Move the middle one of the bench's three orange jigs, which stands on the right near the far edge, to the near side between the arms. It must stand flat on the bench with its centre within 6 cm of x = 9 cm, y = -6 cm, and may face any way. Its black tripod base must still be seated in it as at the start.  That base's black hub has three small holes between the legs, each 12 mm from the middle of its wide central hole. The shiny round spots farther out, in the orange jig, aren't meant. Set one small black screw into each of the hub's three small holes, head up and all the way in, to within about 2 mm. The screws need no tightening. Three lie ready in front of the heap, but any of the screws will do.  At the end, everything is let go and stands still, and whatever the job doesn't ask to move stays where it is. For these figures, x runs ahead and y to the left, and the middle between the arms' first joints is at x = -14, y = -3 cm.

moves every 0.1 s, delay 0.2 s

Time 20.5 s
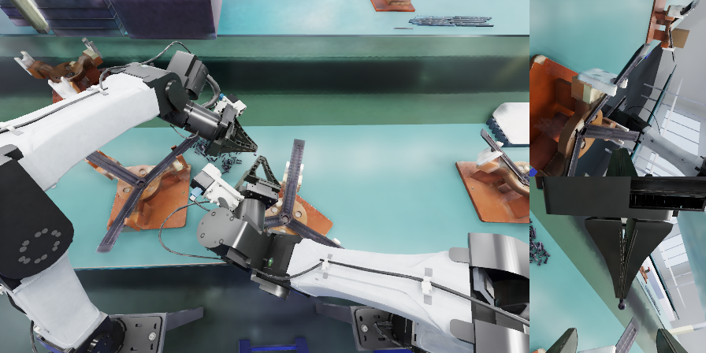C562 R499601311507512599547412507059 L500602321586548484550414507002

R500499505500500500460
R499497509500500500460
R498496511500500500479
R496495509
R494493508501498503500
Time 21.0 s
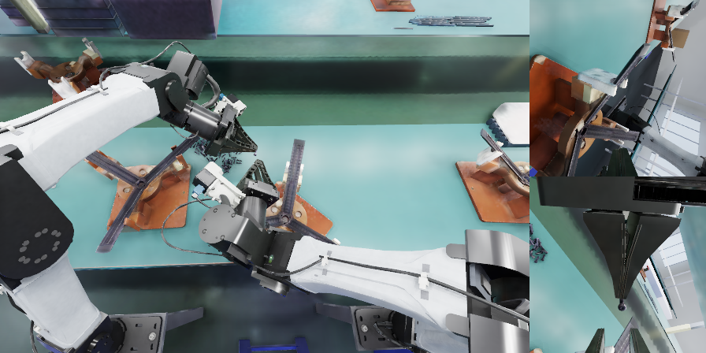C562 R500602313509512599545411507020 L500602321586548484550414507002

R493492509501498504500
R493493510500498503500
R493494510500498502500
R492492507501498503500
R492492504501498503500
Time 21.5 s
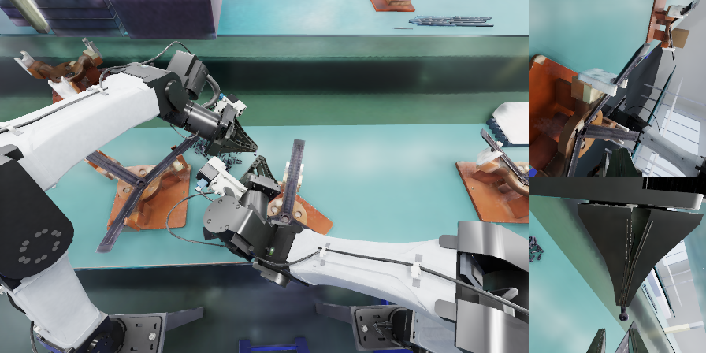C562 R501603316510513599545411507019 L500602321586548484550414507002

R492492503501498503500
R493491502501499504500
R493491502501499504500
R493491502501499504500
R495493502501499503500
